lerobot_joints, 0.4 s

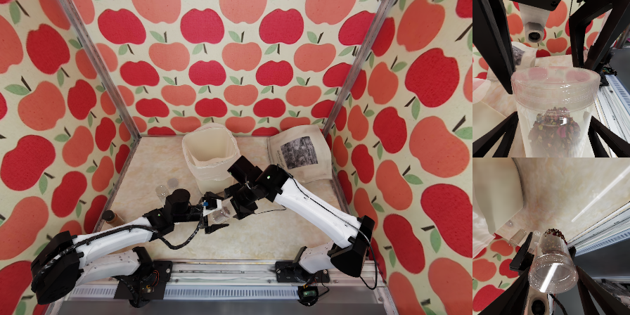R joints 52 80 84 -70 -14 111, 161 -29 238, 7 46 -88, -82 -48 -31, 64. L joints -47 62 27 14 27 21, 169 1 175, 20 -93 -32, -97 -15 -17, 94. Camera -146 -42 877, 64 0 -77, 1 -100 1
{"right_j1.pos": 52.3, "right_j2.pos": 79.6, "right_j3.pos": 84.2, "right_j4.pos": -69.6, "right_j5.pos": -14.0, "right_j6.pos": 111.4, "right_grip.pos": 69, "left_j1.pos": -47.2, "left_j2.pos": 61.7, "left_j3.pos": 27.0, "left_j4.pos": 13.8, "left_j5.pos": 27.5, "left_j6.pos": 20.9, "left_grip.pos": 100}

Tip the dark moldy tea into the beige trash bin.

{"right_j1.pos": 52.3, "right_j2.pos": 79.6, "right_j3.pos": 84.2, "right_j4.pos": -69.6, "right_j5.pos": -14.1, "right_j6.pos": 111.4, "right_grip.pos": 56, "left_j1.pos": -47.1, "left_j2.pos": 59.2, "left_j3.pos": 26.7, "left_j4.pos": 11.6, "left_j5.pos": 27.5, "left_j6.pos": 20.9, "left_grip.pos": 53}
